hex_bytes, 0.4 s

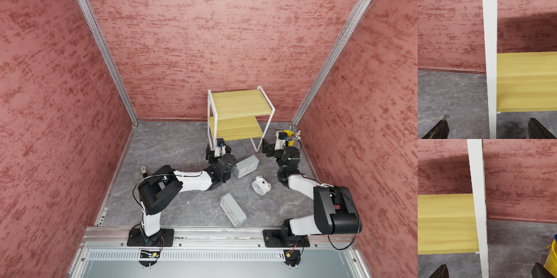R 343 683 563, -15 12 98, 99 1 15, 72. L 51 680 518, -15 10 98, 99 2 15, 72. Camera 881, 2 77 64, 100 -2 0

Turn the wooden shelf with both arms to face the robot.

80080A7FE8017FA80135F8038127FF800800800365
